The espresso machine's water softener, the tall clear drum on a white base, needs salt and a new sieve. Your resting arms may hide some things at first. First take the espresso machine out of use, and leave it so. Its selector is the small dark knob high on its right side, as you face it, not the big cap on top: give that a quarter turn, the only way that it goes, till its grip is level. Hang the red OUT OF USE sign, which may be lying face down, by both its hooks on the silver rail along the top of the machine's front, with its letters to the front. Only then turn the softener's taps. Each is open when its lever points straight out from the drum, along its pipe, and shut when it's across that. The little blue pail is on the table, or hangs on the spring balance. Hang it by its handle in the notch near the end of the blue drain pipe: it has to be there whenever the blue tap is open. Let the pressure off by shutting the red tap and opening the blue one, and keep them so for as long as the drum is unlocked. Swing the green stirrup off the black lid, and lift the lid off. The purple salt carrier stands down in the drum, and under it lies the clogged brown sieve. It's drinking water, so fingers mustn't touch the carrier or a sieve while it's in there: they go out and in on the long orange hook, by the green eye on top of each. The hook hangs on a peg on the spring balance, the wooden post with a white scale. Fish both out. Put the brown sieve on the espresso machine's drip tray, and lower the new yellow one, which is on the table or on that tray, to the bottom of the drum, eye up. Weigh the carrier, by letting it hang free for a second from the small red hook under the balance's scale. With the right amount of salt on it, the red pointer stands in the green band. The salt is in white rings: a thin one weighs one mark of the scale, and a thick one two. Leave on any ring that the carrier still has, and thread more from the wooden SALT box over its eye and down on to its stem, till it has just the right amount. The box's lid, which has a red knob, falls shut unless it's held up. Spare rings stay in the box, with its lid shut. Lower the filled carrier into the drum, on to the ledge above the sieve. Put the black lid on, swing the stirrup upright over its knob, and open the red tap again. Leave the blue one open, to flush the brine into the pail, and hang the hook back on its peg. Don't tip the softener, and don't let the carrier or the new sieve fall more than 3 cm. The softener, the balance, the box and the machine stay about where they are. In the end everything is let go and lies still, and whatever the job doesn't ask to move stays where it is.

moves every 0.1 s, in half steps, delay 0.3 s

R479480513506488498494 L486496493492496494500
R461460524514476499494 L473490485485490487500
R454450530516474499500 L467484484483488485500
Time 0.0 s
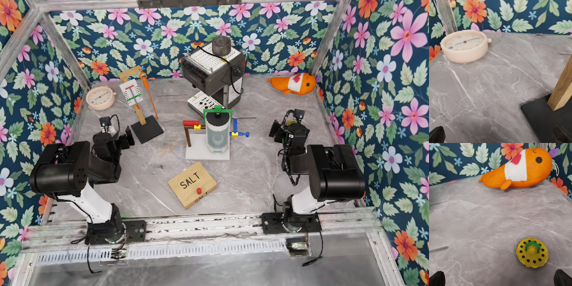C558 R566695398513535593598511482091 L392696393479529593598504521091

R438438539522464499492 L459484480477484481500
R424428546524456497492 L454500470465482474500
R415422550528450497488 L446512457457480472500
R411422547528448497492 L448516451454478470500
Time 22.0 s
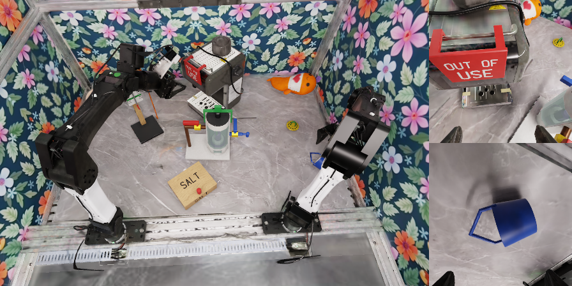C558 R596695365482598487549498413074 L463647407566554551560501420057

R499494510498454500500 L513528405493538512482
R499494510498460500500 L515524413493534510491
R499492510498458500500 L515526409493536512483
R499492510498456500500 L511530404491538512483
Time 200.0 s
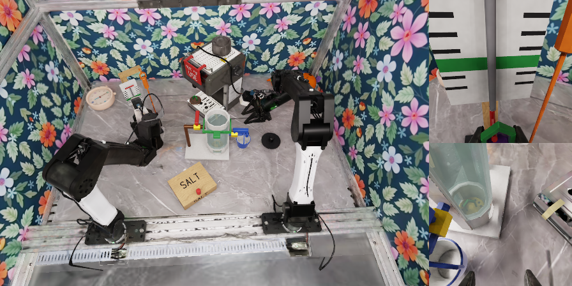C558 R521690401424565490487500599039 L421676403456513589590499544024

L494520502494504504490
L494536502494504504490
L494552502496504504490
L492566500494502504490
L492572498492502506490
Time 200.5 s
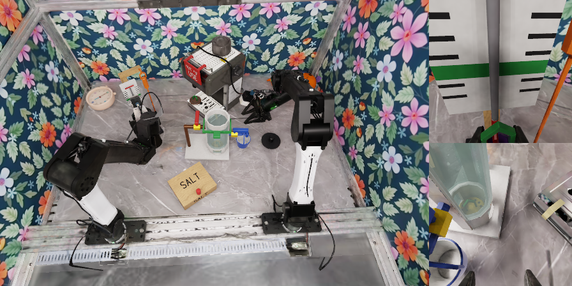C558 R521690401424565490487500599039 L420676404456513589590499544024

L492556496494502504490
L494548496
L494546496496500502490
L496548496
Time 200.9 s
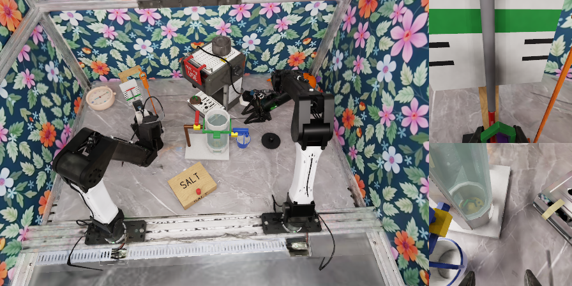C558 R521690401424565490487500599039 L420682405456513589590499544024

L496548494494502502490
L496546494494502502490
L496548494492502504490
L496552494490504503490
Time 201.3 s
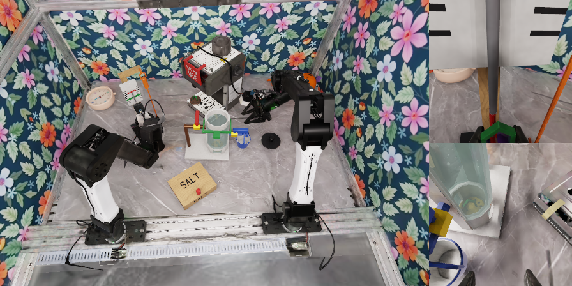C558 R521690401424565490487500599039 L419685405455511589589498545024

L496552494490504503490
L496546492490504503490
L498542492488504505490
L496540492488504505490
